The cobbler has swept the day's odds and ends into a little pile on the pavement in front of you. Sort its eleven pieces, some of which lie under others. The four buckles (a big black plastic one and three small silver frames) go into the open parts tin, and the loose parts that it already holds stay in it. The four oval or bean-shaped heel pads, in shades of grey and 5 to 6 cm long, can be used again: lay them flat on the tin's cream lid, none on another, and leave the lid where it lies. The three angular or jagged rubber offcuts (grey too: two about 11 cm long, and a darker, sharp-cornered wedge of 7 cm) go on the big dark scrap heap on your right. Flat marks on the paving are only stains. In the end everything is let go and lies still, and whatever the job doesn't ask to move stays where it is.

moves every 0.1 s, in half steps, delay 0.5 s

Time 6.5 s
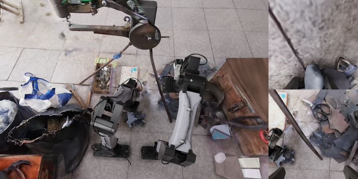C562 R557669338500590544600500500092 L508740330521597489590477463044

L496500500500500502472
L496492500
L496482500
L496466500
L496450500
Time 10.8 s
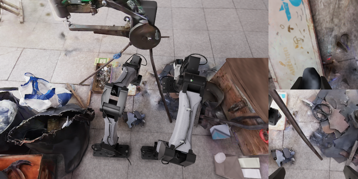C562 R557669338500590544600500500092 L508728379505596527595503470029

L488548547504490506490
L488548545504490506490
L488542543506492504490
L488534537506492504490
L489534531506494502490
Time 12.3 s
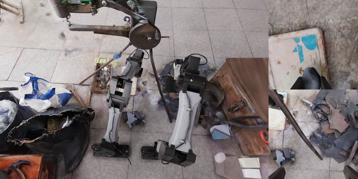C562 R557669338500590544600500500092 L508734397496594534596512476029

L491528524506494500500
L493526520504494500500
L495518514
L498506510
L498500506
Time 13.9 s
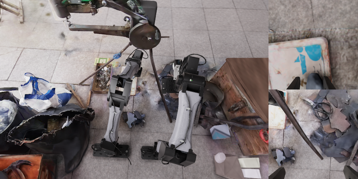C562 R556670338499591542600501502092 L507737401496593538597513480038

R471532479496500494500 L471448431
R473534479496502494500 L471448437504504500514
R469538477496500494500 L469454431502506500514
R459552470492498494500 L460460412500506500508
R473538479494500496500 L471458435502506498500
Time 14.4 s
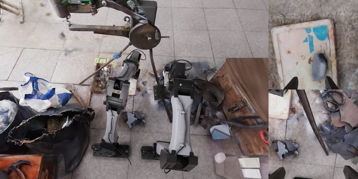C562 R547679332497594535600500509092 L502732392494593535597513481045

R473536479494502496500 L471458437502506496500
R467540480494500496500 L471462433500508496500
R457552470490496494500 L464468412496508494500
R471538475494500496500 L477470429496510494500
R473536477494502496500 L475468427494510492500
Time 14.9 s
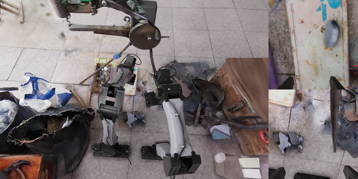C562 R538688327498596527599498515092 L494727379492594533598514483059

R467540476494500496500 L472472419490512492500
R456552468490496494500 L459474400484510491500
R469540475492498496500 L474476415486510493500
R471540477490500496500 L476472417484512491500
R465546476488500495500 L474474413480514491500
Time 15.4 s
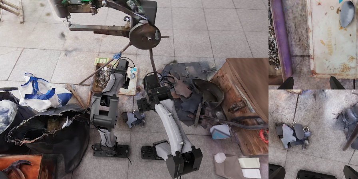C562 R530697322498598520598498521092 L486722370491593535598515485059

R454558466484496495500 L461468402475512489500
R467546472488498495500 L474472415479512489500
R467542474490500496500 L480466417479514489500
R461544472490500496500 L480458419479516489500
R454554464486498497500 L470446415479514489500
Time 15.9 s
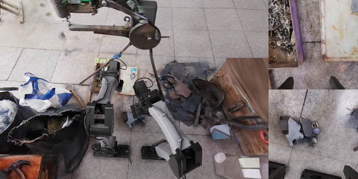C562 R521704317498599514596498527092 L476717362493595531598513485059

R467544470486500497500 L483448429485514489500
R475538475488502499500 L493454428485516489500
R479532479492504500500 L501464428485516489500
R481534477490502498500 L501466430487514489500
R485532477490502498500 L503464436490512490500
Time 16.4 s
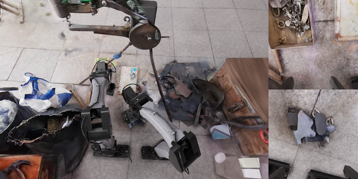C562 R512713312500600507594498534092 L465714351494598520598509485059

R487528479490502498500 L509464443492512490500
R491524478490502500500 L514466451494512490500
R495522480490502500500 L516472453496510490500
R499522482490502498500 L516472455496510490500
R499522482492502498500 L516472455496510490500
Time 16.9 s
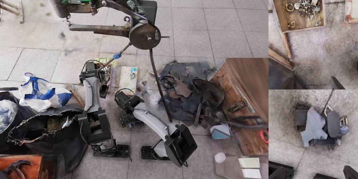C562 R507719310501600505593497536092 L457710343495599513598507483059

R499524480492502498500 L516474455496510490500
R501524480492502498500 L518474457498508490500
R501518482492502498500 L522474461498508490500
R503514484492502498500 L524476467500508490500
R503512484492502498500 L527478469500508490500
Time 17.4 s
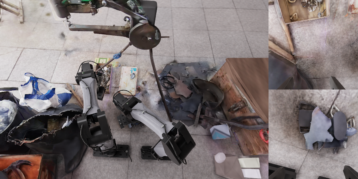C562 R505722309501600504593498536092 L454708339495599509598506481059

R503512482490502498500 L527478471500508490500
R505512482490502496500 L527478473500508490500
R505510482490502496500 L527478473500508490500
R505508484492502496500 L525482475500506492500
R505504486494502498500 L517490483498504494500
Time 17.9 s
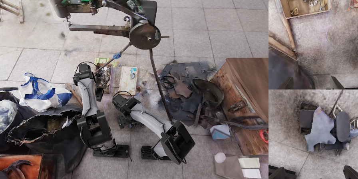C562 R504724309500600504593498536092 L453707337496600508598506481059

R506502490 L512498489
R506502494 L506504496
R506500496 L502504500
R506500496
R506500496 L500502502
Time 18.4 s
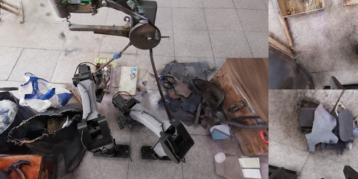C562 R504725308500600502593499536092 L455704335498600509598504478059

R504500498
hold
hold
hold
hold
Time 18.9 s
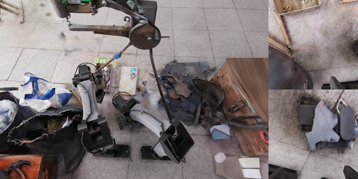C562 R504725307501600500594499535092 L456704333500600508597502478059

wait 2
R494506500502500496476
R490512498504500490476
R484530499507500486460
R480544503509502482467
R489552515513504485479
R493556522514504493495
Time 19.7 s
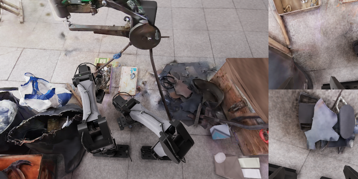C562 R505725306501600500594499535087 L456704333500600508597502478059

R497552526516504499500
R493546530516502501500
R491536530514502503500
R489528531514500503500
R489518529514500503500
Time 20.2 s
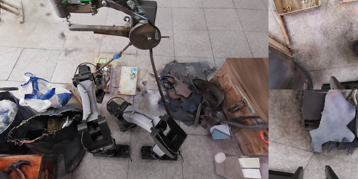C562 R503732302511599496593492536035 L456704333500600508597502478059

R491512526512500501500
R493508524512500499500
R497506522510500500500
R497504522510500500500
R497504520510500500500
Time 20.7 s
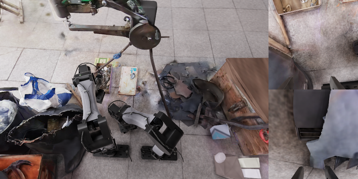C562 R503740303511599498593491536035 L456704333500600508597501478059

R497504520510500500500
R499504518508500500500
R501502512506500500500
R500502508
R502500504502500500466
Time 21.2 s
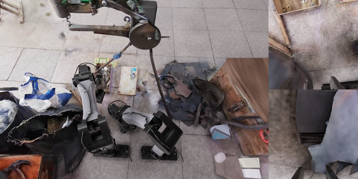C562 R503741303510599499593491535035 L456704333500600508597501478059

R502500502500500500466
R500500500500500500481
R500500500500500500481
R500500498500500500481
R500490498
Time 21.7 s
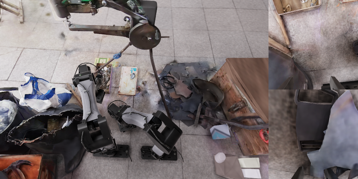C562 R502741306510599503593489535028 L456704333500600508597501478059

R500482498
R500462500
R500444500
R498420500
R496402502
R502412498
R508428492
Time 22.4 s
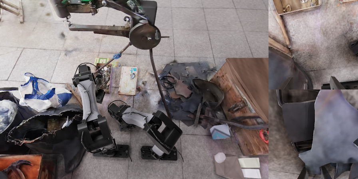C562 R503741306511599503593489535021 L456704333500600508597501478059

R513454487496500496490
R512468489
R506474494
R500474498
R498474500
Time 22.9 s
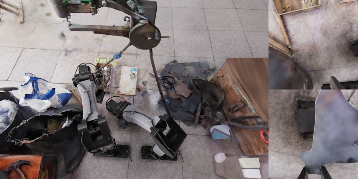C562 R501730307509600504593490535021 L456704333500600508597501478059

R498474500
R498478500
R500486498
R500496498
hold
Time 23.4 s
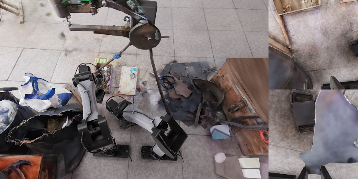C562 R503728306512599502593488535021 L456704333500600508597501478059

hold
hold
hold
R506496506
R515490513502498500490
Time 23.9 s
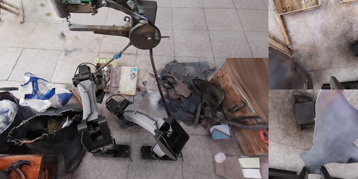C562 R502725306511599503593489535021 L456704333500600508597501478059

R535474526504496502490
R552460536508494504490
R543464528506492502490
R547460522508488502490
R553458520506486500490
R565450525508488500490
R547462518508488500490
R547460514508486500490
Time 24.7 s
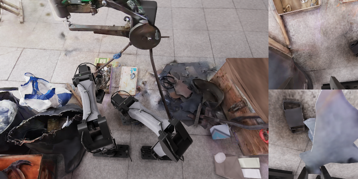C562 R508721310508600505595491531021 L456704333500600508597501478059

R555460509506484500490
R567446515508488502490
R547458512506486502490
R544460508504484502490
R548464506502484504490
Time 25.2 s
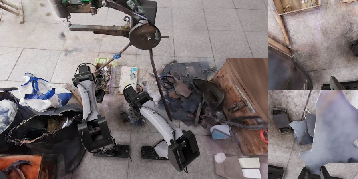C562 R517713315505599510594492532021 L456704333500600508597502478059

R560454509506488506490
R538462506506486508490
R536466506504482508490
R543472510502482510490
R559468515502486510490
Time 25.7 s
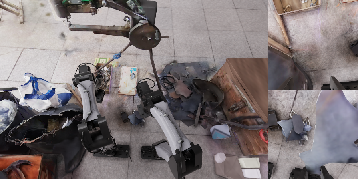C562 R530704317505599515594490532021 L456704333500600508597502478059

R537476514502484510490
R535488520500480510490 L506504500500496500500
R543500528498480510490 L512508497500494498500
R562500537499486512490 L520510495500490498500
R540500532500484510490 L518510493498492498500
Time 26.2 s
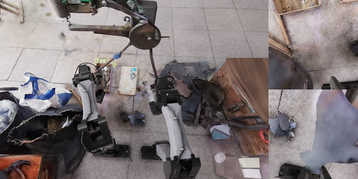C562 R544696319504598518595490530021 L456704333500600508597502478059

R534510538500482510490 L529522487498488498500
R538524544498482508490 L537532480496482498500
R557532553496488508490 L547540478496478498500
R540526548500488508490 L535524482500480498500
R537532554504488506490 L537526482500476500500
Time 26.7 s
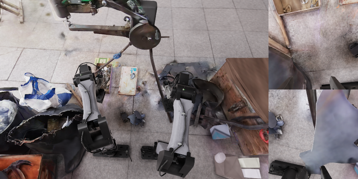C562 R557693321502599517595493529021 L457704334500600508598501480059

R537538562506490504490 L545536480500470500500
R547552572502492504490 L561550473498468500500
R539542564504494502490 L543538476498472500500
R537548562504494500490 L541532480500468502500
R539552562504494498490 L545532482502464502500
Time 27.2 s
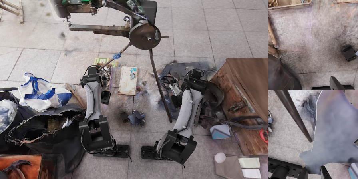C562 R567697325499600509595498532021 L464710333501600505599499487059

R547566568500494498490 L559542473498462502500
R541556556 L543532476498468500500
R539558554502496496490 L539528478500466502500
R536562552502496494490 L543528478500464502500
R541572556500496494490 L553534471498464502500
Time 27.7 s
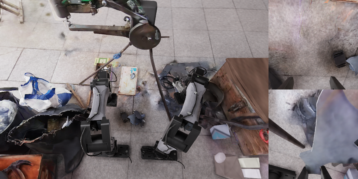C562 R574705332497600505594501533021 L473717330501600503600499501059

R534564546500496494490 L539526474498468502500
R530556541502496494490 L527526477498468502500
R524548537504496494490 L521528479498472502500
R522550533504496496490 L521532477496476502500
R519550531 L517532477496480502500
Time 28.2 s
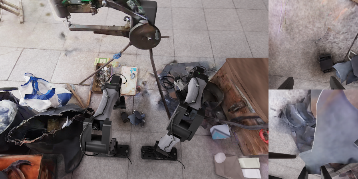C562 R579716340497600501594503533021 L485723328501600501599499516059

R515546525502496496490 L513530479494482502500
R513538521 L507526480494486502500
R509536516 L503526480494490502500
R507538514 L499528478494492502500
R505542512 L499532478494494504500
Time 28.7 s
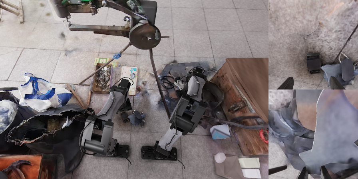C562 R583724344498600499594502533021 L492726326501600502595498530059

R502546510 L499532478492496504500
R500544506 L499528480494498504500
R498540502 L495522480494498502500
R498534502 L493518480494498502500
R498532500496496502520 L493516480494498504500
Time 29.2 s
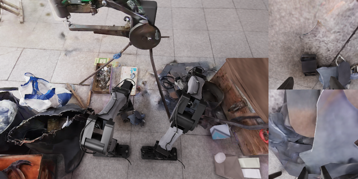C562 R584727346500600500594500533021 L494729326501600502593498536059

R498530500496496502520 L493516478494498504500
R498530500496496502517 L493516478494498504500
R498526500 L493512482494498502500
R498520498 L496504490
R498520498 L498502496
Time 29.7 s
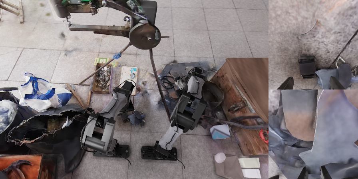C562 R585729347501600501594499533021 L495731326501600502593498536059

R496518498 L498500496
R498512500 L498500496
R498504502
hold
hold
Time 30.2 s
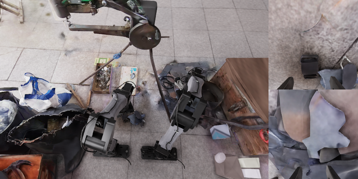C562 R585730347500600500594500534039 L494732324501600500593500537059

hold
R498486498 L492512504500502502494
R498474498 L486524511500502502494
R493448488 L489536513
R487420479504500500500 L493542514
